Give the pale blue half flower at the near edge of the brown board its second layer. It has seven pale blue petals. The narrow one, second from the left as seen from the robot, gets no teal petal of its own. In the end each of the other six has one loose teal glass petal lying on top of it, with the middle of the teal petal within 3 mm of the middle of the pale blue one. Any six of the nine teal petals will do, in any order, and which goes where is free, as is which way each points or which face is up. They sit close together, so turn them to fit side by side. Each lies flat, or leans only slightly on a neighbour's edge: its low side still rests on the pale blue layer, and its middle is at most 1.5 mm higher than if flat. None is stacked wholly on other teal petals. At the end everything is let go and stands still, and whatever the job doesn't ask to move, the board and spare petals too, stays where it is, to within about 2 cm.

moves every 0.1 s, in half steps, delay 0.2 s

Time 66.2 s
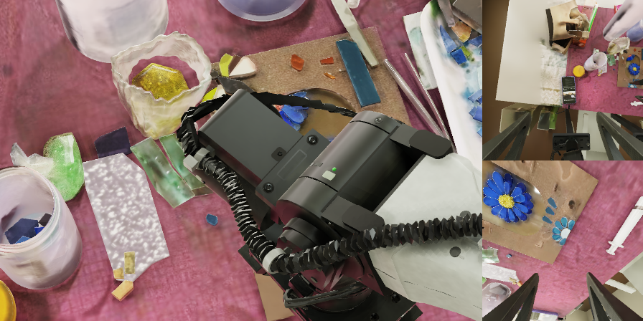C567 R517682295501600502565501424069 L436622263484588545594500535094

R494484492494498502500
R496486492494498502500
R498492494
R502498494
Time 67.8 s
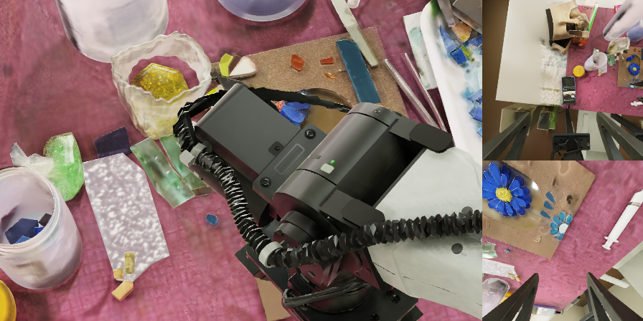C567 R516680294500600499566499425069 L436622263484588545594500535094

hold
hold
hold
hold
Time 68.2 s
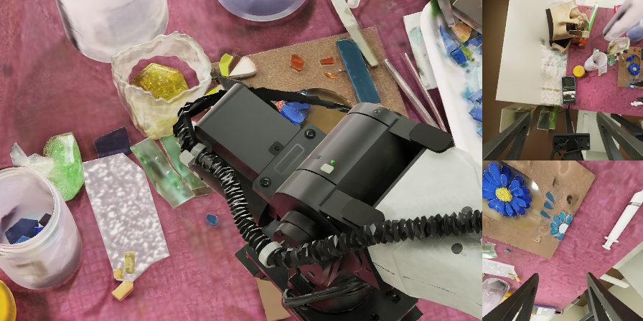C567 R516680294500600499566499425069 L436622263484588545594500535094

done
